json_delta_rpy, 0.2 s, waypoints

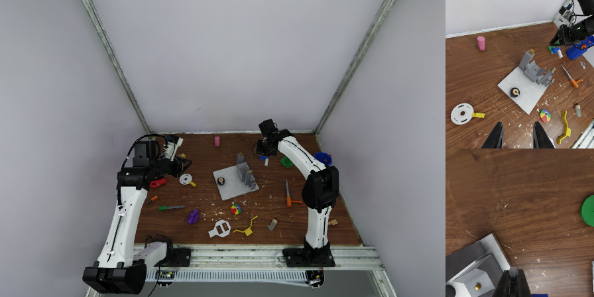R 465 -150 162, 43 2 -90, -21 -97 -12, 8. L 289 207 325, 59 -58 -56, -52 -81 28, 32. Camera -130 49 910, 64 2 -77, 0 -100 -2

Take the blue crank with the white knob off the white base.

{"right": {"position": {"x": 5.3, "y": 23.1, "z": 59.0}, "rotation": {"roll": 4.1, "pitch": -9.9, "yaw": -2.4}, "grip": 0.00}, "left": {"position": {"x": 10.6, "y": -8.7, "z": 3.3}, "rotation": {"roll": -1.1, "pitch": -2.3, "yaw": 0.9}, "grip": 0.34}}
